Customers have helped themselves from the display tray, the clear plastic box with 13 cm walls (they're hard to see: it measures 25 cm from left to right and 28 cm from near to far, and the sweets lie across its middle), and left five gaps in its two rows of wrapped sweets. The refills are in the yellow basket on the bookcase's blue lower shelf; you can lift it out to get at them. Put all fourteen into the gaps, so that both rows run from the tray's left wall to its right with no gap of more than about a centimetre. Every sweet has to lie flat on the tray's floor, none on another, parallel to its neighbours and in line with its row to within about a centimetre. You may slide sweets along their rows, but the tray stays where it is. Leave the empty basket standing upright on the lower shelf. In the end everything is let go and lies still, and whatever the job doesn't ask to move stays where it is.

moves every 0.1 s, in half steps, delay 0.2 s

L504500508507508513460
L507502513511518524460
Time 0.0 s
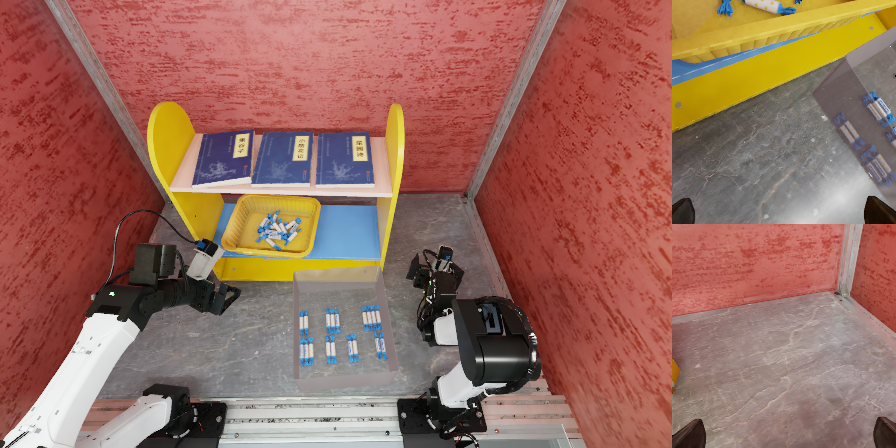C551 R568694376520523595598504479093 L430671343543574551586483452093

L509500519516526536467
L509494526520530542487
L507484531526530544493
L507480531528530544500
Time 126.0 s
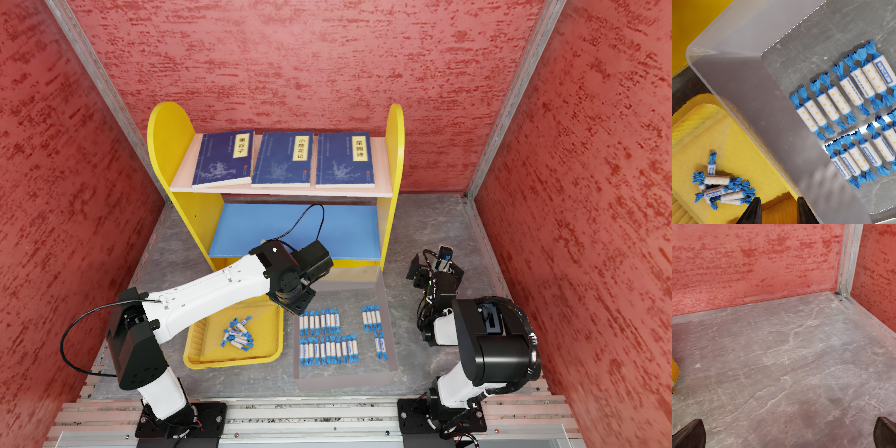C551 R568694376520523595598504479093 L468685339495597523583517447020

L459478496496568472500
L460482494496568472500
L463484492498568472500
L462490488499570470500
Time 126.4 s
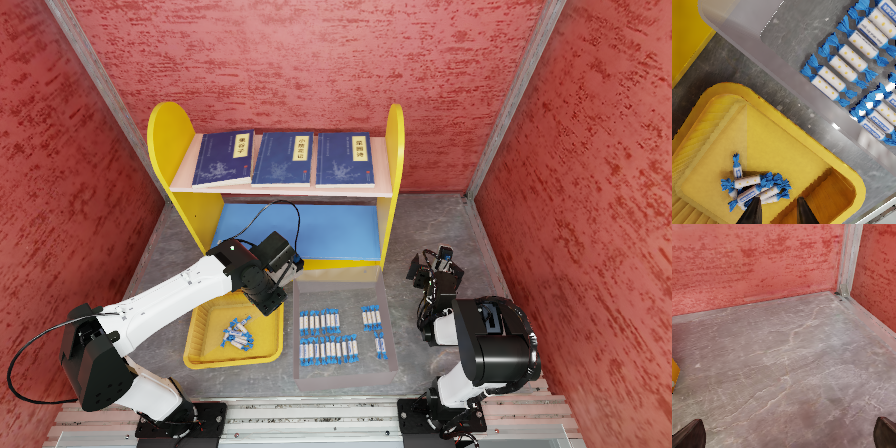C551 R568694376520523595598504479093 L456685339507598517567508427020

L465492485499570470500
L461498484500572473500
L456504480501572477500
L450516472503570484500
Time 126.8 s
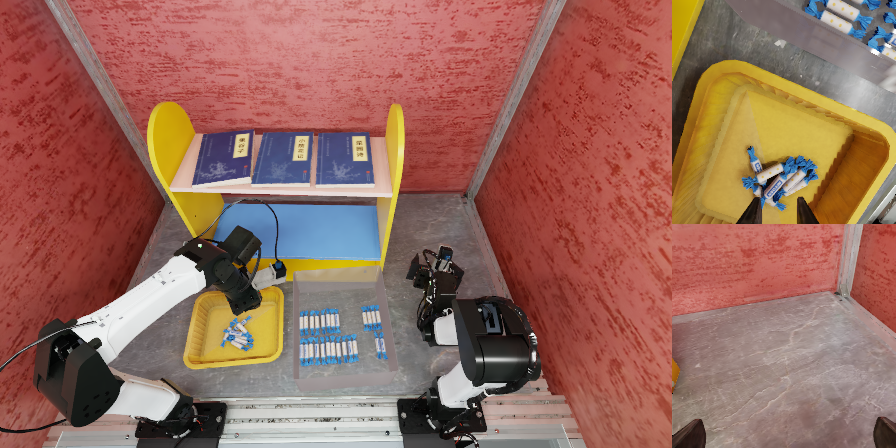C551 R568694376520523595598504479093 L445687338518598509546499411020

L449522469506570487500
L469512471506556487500
L472514475506552487500
L476516478508548488500
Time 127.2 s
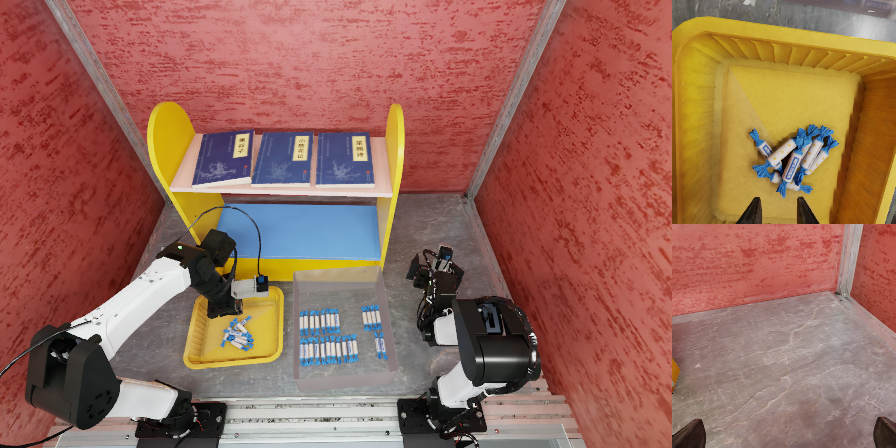C551 R568694376520523595598504479093 L434692335522598501519496402020

L472520477507544490500
L487508488508534488500
L497506497510526488500
L502508501510520488500
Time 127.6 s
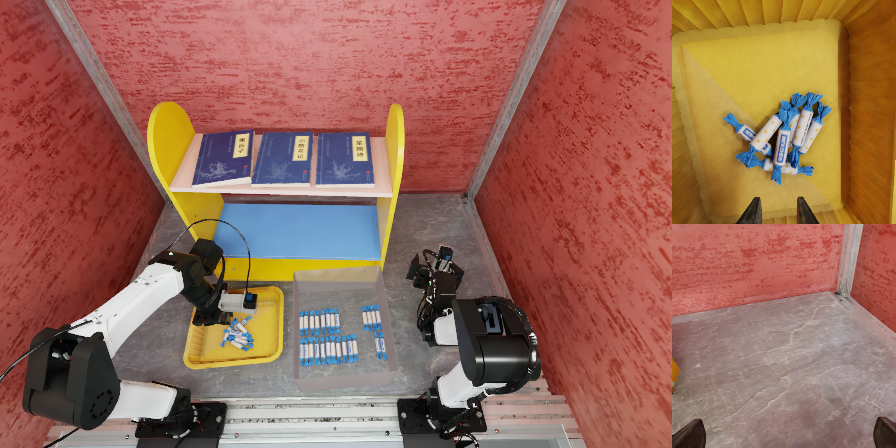C551 R568694376520523595598504479093 L427698331521598495499495400020

L503514499508516488500
L503510499505512489500
L505506504507510490500
L505504504505508489500
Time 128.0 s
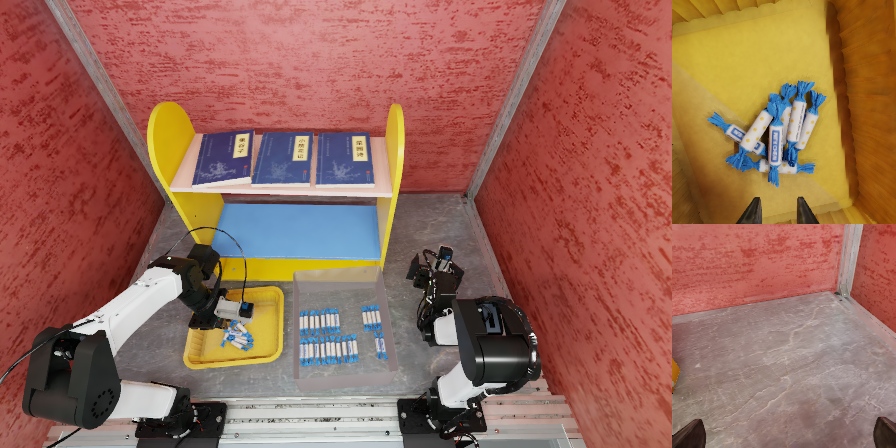C551 R568694376520523595598504479093 L425701330521598494489496401020

L506506502505508489500
L504508501503506490500
L506508500503506490500
L506502502503504490500
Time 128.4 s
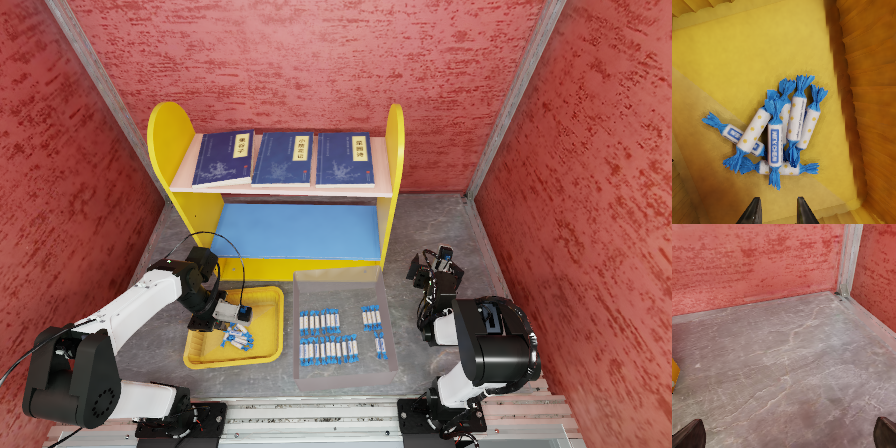C551 R568694376520523595598504479093 L424704330521598495485498401020

L508498502503502490500
L510494503501502490500
L510494501501500490500
L511494499500500492500
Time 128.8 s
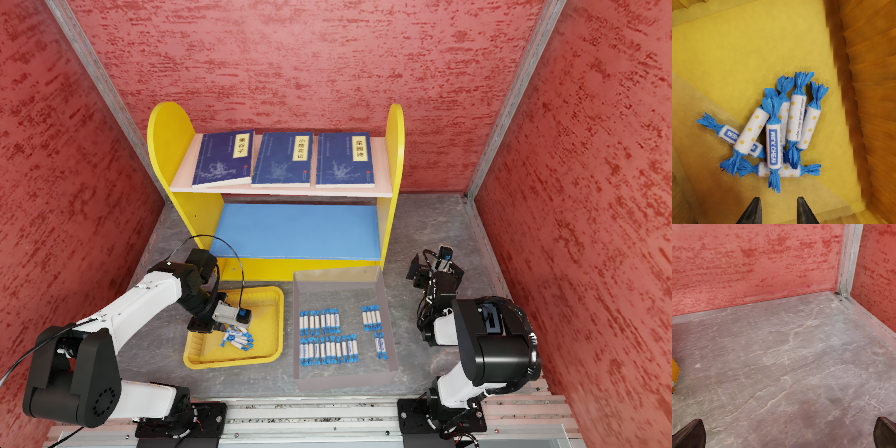C551 R568694376520523595598504479093 L424705330521598495483499401020

L511494499501500490500
L511494499500500492500
L509494499500500492500
L507494498
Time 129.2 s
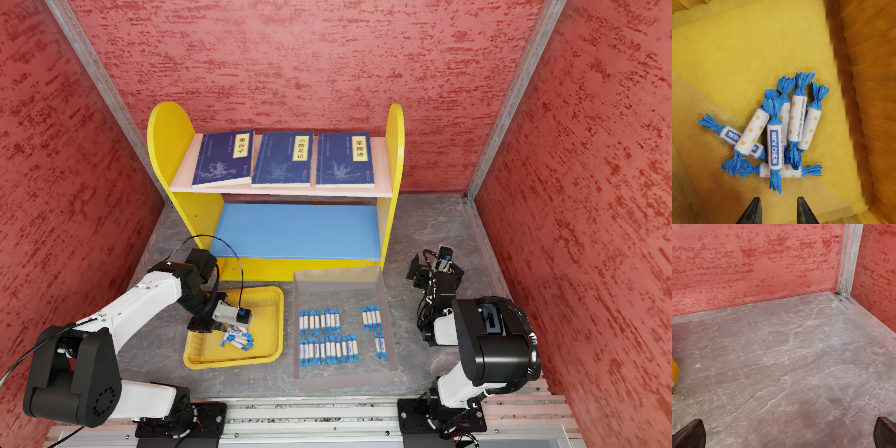C551 R568694376520523595598504479093 L424705330522597495483499401020

L504496499
L502496501
hold
hold
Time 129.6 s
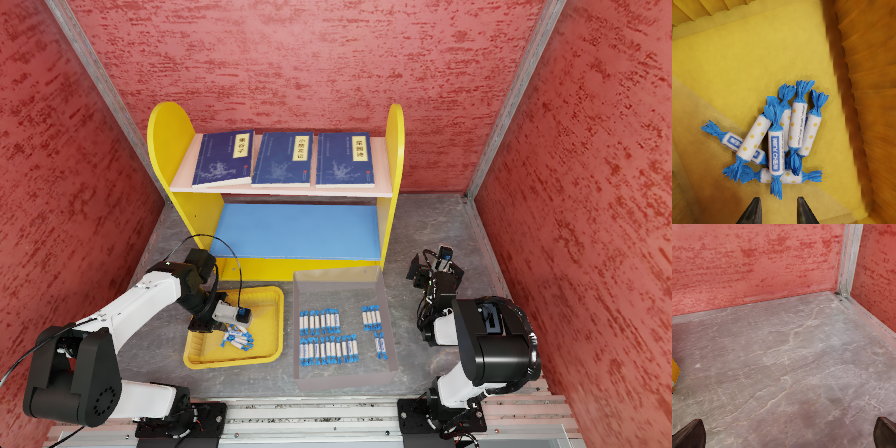C551 R568694376520523595598504479093 L425705330525597495483499401020

hold
hold
hold
hold
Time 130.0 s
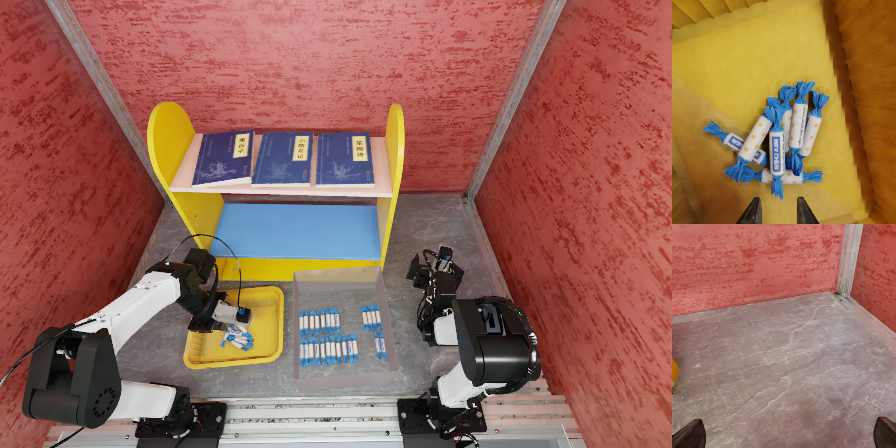C551 R568694376520523595598504479093 L425704330526597495483500401020

L501518496
L504534495499498497500
L506544495
L506532502
L505530510
L505528510
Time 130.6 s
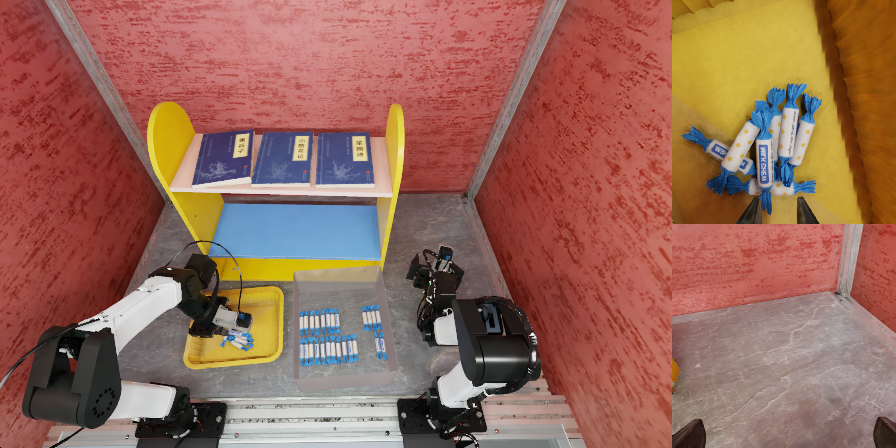C551 R568694376520523595598504479093 L425708328526596494483499401020

L505532506
L505524504
L505522506
L505524504
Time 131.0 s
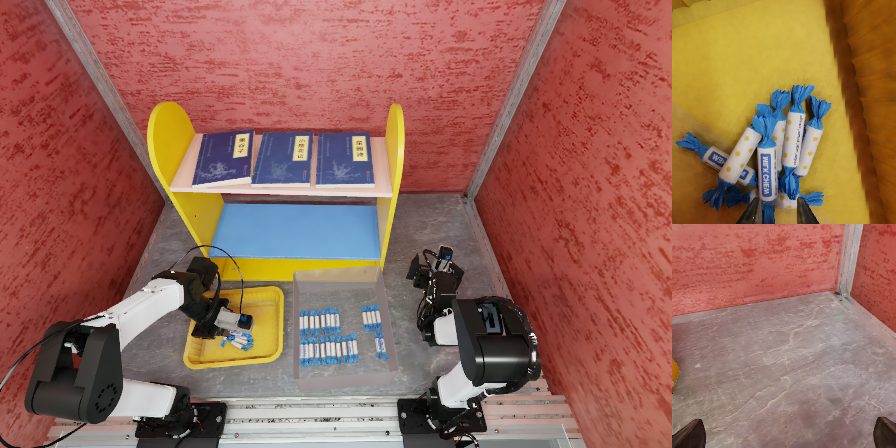C551 R568694376520523595598504479093 L425711329526596495483500401020

L504528501
L504530499
L503522503
L503516503
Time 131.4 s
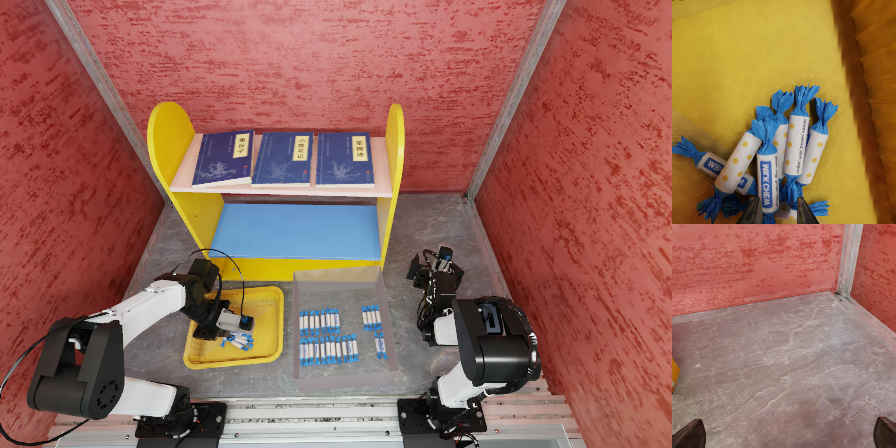C551 R568694376520523595598504479093 L425714329526596496483500401020

L504512499
L503510499
L503510497
L503508499
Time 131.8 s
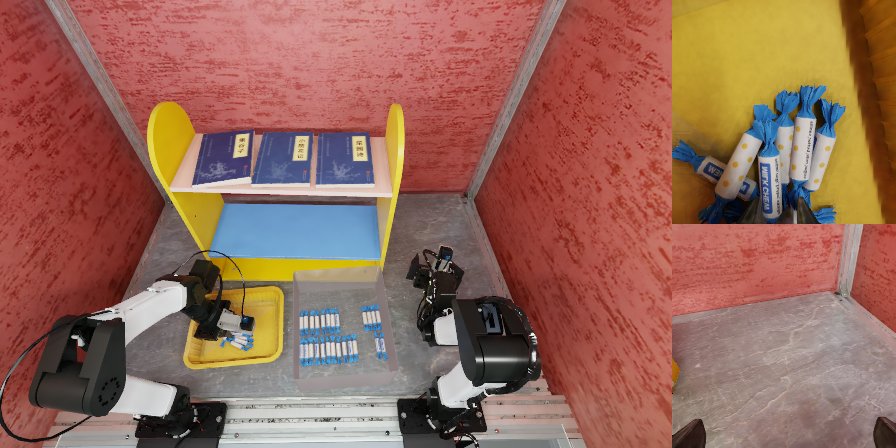C551 R568694376520523595598504479093 L425715329527596496483501401020

L503506499
hold
hold
hold
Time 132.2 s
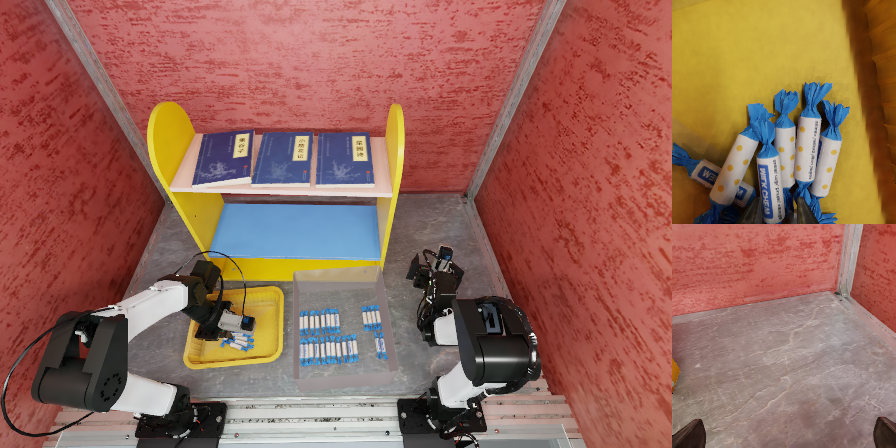C551 R568694376520523595598504479093 L425716329527596495484500401020

hold
L501500498501500498488
L501500498500500500488
L501500498500500500493
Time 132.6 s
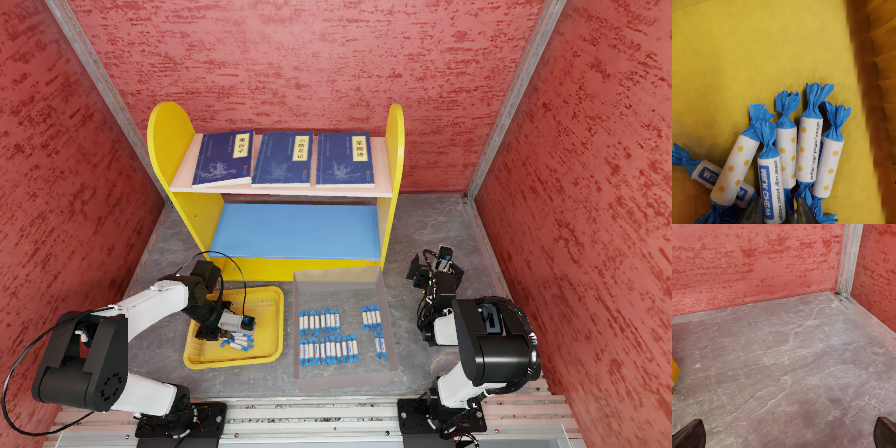C551 R568694376520523595598504479093 L425716329527596495484500401017

hold
hold
hold
L499496502502500501505
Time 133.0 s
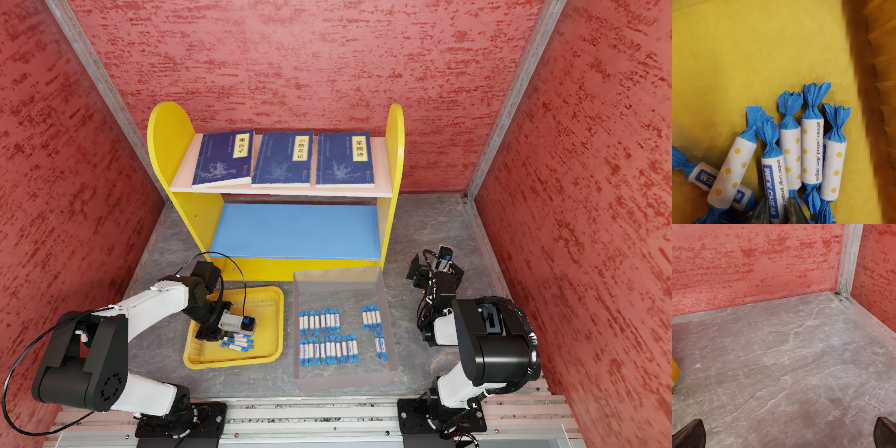C551 R568694376520523595598504479093 L426716329527596495485499401012

L499494504
L498476506513500498500
L500458506524500497500
L501448504522484496500
L501450503511470497500
L505460497499458497500
L508464494492450498500
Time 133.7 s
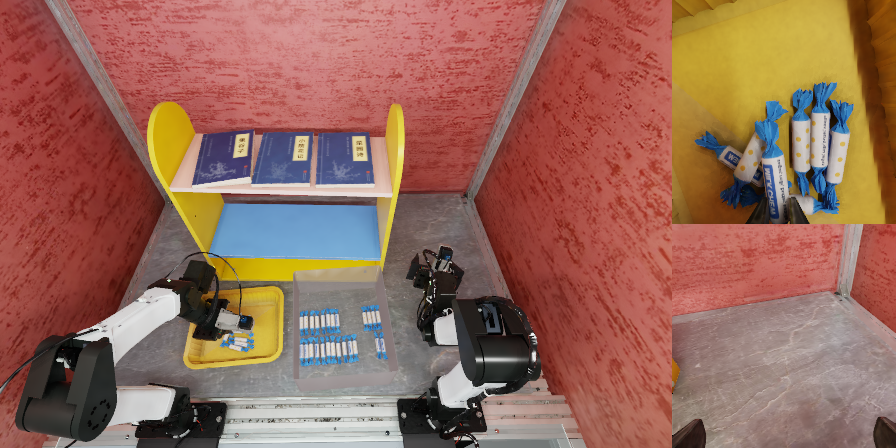C551 R568694376520523595598504479093 L426710330529596507488511401012

L511458497494446498500
L511452504496444499500
L512450508498442499500
L512450510498440499500
